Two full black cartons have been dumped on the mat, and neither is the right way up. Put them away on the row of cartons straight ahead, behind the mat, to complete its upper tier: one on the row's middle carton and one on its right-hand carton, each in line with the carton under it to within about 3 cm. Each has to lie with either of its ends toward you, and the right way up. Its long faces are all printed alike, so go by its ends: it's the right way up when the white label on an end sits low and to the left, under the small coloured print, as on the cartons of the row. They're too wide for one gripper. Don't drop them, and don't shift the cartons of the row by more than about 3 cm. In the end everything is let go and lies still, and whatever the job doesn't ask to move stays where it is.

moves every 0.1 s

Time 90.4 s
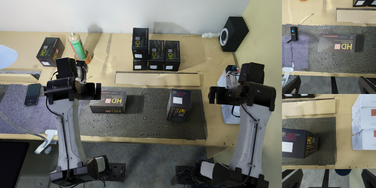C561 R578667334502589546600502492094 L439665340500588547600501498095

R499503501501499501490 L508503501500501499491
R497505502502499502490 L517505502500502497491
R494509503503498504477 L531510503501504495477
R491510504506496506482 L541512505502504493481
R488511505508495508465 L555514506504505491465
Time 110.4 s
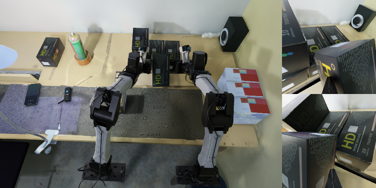C561 R543704413451547574587530539000 L511703414557538572582477447000

R499497501
hold
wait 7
L500498500
R503503495 L496500495
R507505490 L492502491
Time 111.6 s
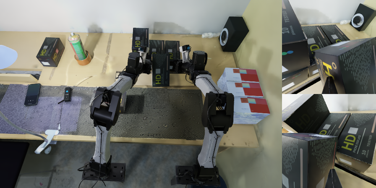C561 R543704413451546574587530539000 L510705413557540572582477448000

R508514483 L490512482499498500500
R507516479502500499500 L491512476499497500500
R505516475506499498500 L495511471501495500500
R505514474510499498500 L498509469502493499500
R504513475512499497500 L500511469502492499500
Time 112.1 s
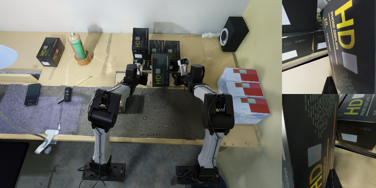C561 R542722400450551570587532538000 L504721402551550570586475455000

R503514477514499497500 L502514469502491499500
R498504486514499497500 L509505478503492498500
R493495493514499497500 L513496487504493498500
R487483502513498498500 L520481497507496496500
R480482503510497498500 L524477500507498495500
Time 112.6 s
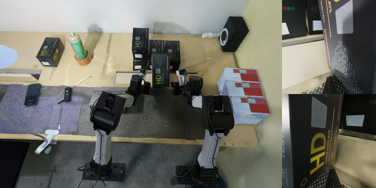C561 R540729393450547573586529541000 L508730393547553571588476460000

R471483498507493500500 L531476496506504493500
R467485493505490502500 L538474492506508492500
R465479491506487505500 L542465492508512490500
R457472488508483507500 L551454490511516487500
R459466489509483507500 L550448491512515487500
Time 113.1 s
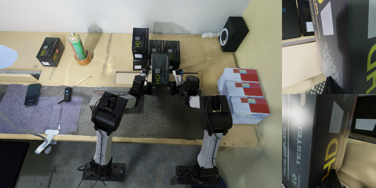C561 R536728393448546572585528544000 L511729392548551571588475459000

R460459491511484506500 L549442493513515487500
R461445488510484507500 L547430488511516488500
R462431485509484507500 L545419484508517489500
R460415490511485508500 L543404489507520489500
R459404498513486509500 L542394496508522489500
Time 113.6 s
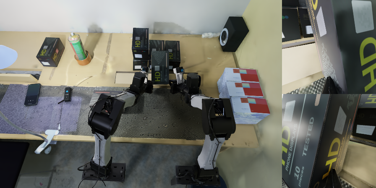C561 R535720392447545572585528545000 L510721391548555568587474459000

R457406514514487509500 L540398513509523489500
R455412525513487508500 L538405523509523489500
R452435534511485507500 L537429532507521490500
R451464537506484506500 L539459534504521492500
R450493534501483505500 L541488529500520494500
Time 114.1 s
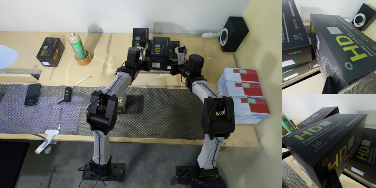C561 R534696410446532578584524548000 L508696412553547571585474454000

R448505528499481505500 L542500522497519495500
R449500512499481505500 L545495507498519494500
R450490501501481505500 L550482497501519492500
R460484493502484505500 L543477489502516492500
R469485493502488504500 L535479489502513493500
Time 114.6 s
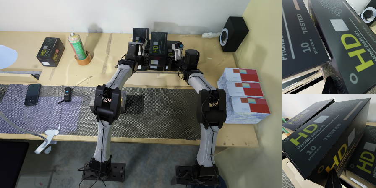C561 R532702420444536575583527549000 L507703421552554566585473455000

R483491497502493502500 L520485494503508495500
R498494503503498501500 L505490502504503497500
R508496505503500500500 L495492504504501498500
R518498507503502500500 L485495506504499499500
R516498506503502500500 L490495505504500499500
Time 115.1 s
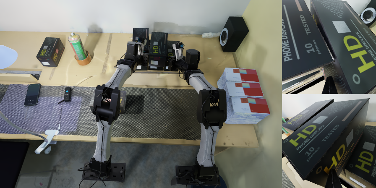C561 R533702420444535575583527549000 L505702422552553567585473455000

R510499505 L492496503
R507501504 L499494501
R505502502 L504495499
R504502502 L505495498
R504503502 L505495498
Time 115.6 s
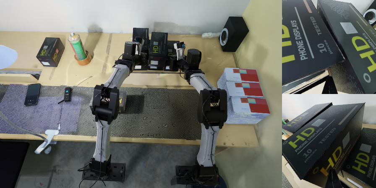C561 R534701420444534576583527549000 L503703423551553568586473456000

R504503502 L504495498
R504503502 L504494499
R503502501 L504493499
L502493499
L501494499
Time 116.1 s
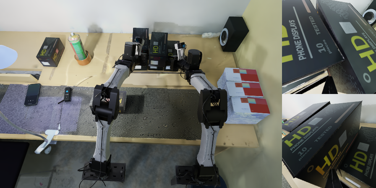C561 R536702421445534576583527548000 L503703423552552568585473455000

L500495499
L500495499
L500495500
L500494500
L500495500
L500496500
hold
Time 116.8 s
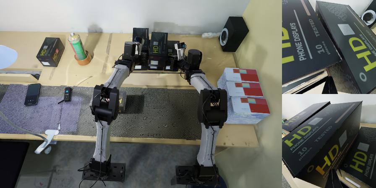C561 R536702421445534576583527548000 L503701423552551568585473455000

hold
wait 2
R501499490500504498500 L495499494
R502499481500508496500 L490497487
R500500467501516493500 L483495475
R494488460504521490500 L478490470
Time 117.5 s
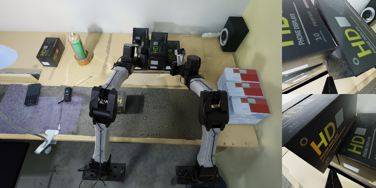C561 R537710413453541578588525540000 L502701416553553567585473455000

R479476465508525488535 L471487467
R470472475510529488535 L467486467
R469479493509532488540 L468489466
R474491503506535489526 L470491466
R491495516505534490518 L475494470
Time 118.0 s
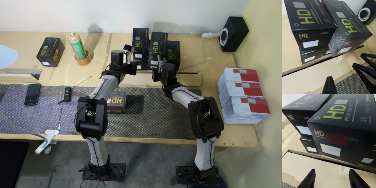C561 R518705405477541588597508522054 L490696403552552568585473455000

R504498525503532491505 L479497474
R517502527501525494500 L487501485
R523502526500519497500 L494505493
R521500524500513499500 L497508499
R519499525500509500500 L497510500
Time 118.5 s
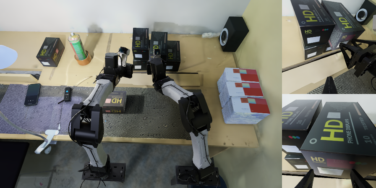C561 R517703416501536593600500499059 L485692397553550569585474454000

R517499527501507500500 L497510500
R516500527500506500500 L497509500
R513501525500505500500 L497508501
R511502524499504500500 L498507501
R510505515498503500500 L499506501
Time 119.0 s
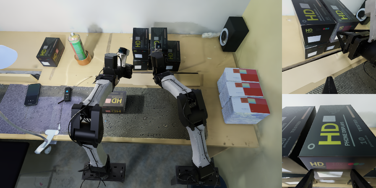C561 R519702425504535594600501496059 L485693396553550569585474454000

R509507507497502499500 L500506501
R506511487496502498500 L500506501
R502514473495501498500 L500506501
R496516462490499500489 L488508494496500500500
R490501461490498503489 L475510487493499500500
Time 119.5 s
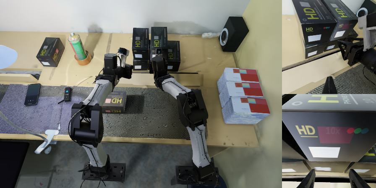C561 R521713420504544590600498497052 L483694396553551568585473454000

R476482458491496508479 L458510476490499501500
R468478451489494511484 L448508466488500501500
R467486444485494512477 L445500458488502501500
R468498441481494511485 L445494454489503500500
R470507440479494510480 L448494452489504500500
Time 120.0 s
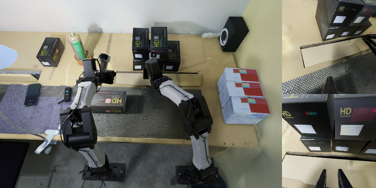C561 R507708405490555583599509506017 L457699387548561563588469463000

R471510438478494510487 L450497451488505499500
R471510435478494510487 L451497452488505499500
R471507434478494510494 L451496454488506499500
R468505431477494511500 L453502455487506499500
R467504429476493511500 L455513455485506498500
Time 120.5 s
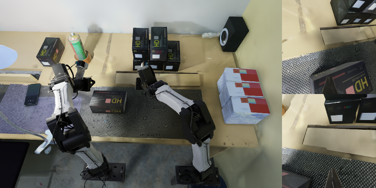C561 R493712384473571565596524513000 L430700374546569556589467469000

R468505428476493511500 L465526457482506497500
R470506429476493510500 L474531461482506496500
R477505438478495509500 L488529470485506497500
R481503447480496508500 L494527477487505498500
R492500463486498505500 L500516485491504499500
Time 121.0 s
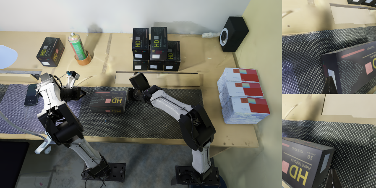C561 R480715365459580544591539516000 L418711365548576543587460472000

R499497476491500502500 L503507489494502499500
R504495484495501501500 L503500492495501499500
R504493487497501500500 L504498493496501499500
R504493489 L504498493496501499500
R505493490 L504498493496500498500
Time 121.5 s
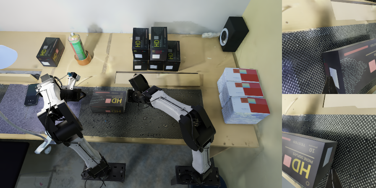C561 R479716361456581538590542514000 L418714363549578540587460471000

R504493491 L503497494497500499500
R502496494 L502497497
R502501497 L501497499
R502504499 L500497500
R501504500
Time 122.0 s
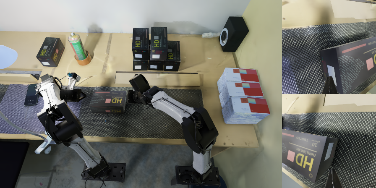C561 R480714359456582538590542513000 L419714362550578538587459472000

R500502501
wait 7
R498508501 L501506500
R498515501 L502513499
R496527502 L504526498500499499500
R494538502500499500500 L506535496
R492541502 L506536497500498499500
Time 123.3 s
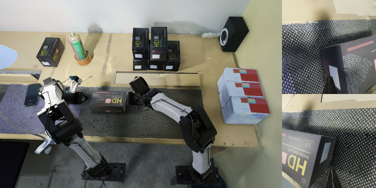C561 R479721358456582537590542513000 L420720361550578538587458472000

R492537502 L505533500
R482520503502498502500 L513523501500499499500
R473505504503497504500 L521514501499499497500
R462490502504495509500 L532507496497501492500
R454478502506492514500 L539500493496502488500
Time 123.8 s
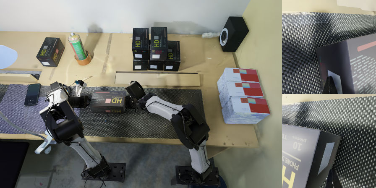C561 R473727357454581536589543516000 L424727360550578537586457473000

R453469502507491517500 L540492492496502484500
R451464502508489520500 L548489489495503478500
R463464505511489519500 L556488492495503479500
R475463507513489518500 L564487495495503479500
R493466508515485517500 L580487498494501480500
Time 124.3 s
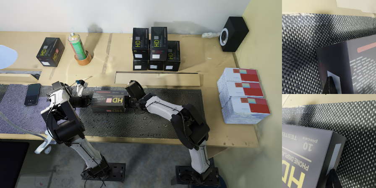C561 R473727358453580537588544517000 L425727360549578538587457475000

R509467506516481515500 L592487500494501480500
R519471506517472514500 L600485497493495480500
R520474505517464513500 L600482495494489480500
R519478503517457515500 L598478496496483480500
R520481498515454515500 L597474500498480480500
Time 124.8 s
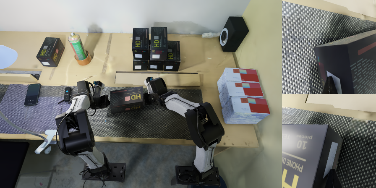C561 R500729366450577539586540532000 L454727357547580537588453491000

R518483491513453518500 L596468507502477479500
R515485485511453519500 L593462513506476479500
R509487480508454521500 L588457518509473478500
R505488477505455523500 L585451522512471476500
R504488474503458524500 L585448525514470474500
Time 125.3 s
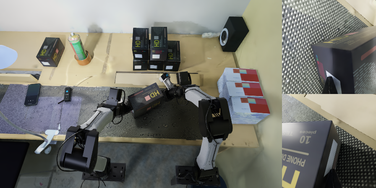C561 R524729373437572531570534562000 L483726349539582541583449523000

R504488470500460525500 L586443526516469471500
R506487467498463525500 L587442526516468470500
R507487466495466525500 L589442525516467468500
R507487467494471524500 L586444526516469469500
R509487469492476523500 L583446529515471470500
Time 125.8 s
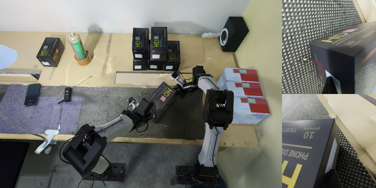C561 R539730377425564516543530585000 L509726340533582547567444549000

R501489470490482520500 L567449533516477474500
R494491470488487518500 L552453534516483478500
R488492472488492515500 L529466529514487485500
R487493476489495512500 L514477526511489491500
R494494484493498510500 L502488518508492497500
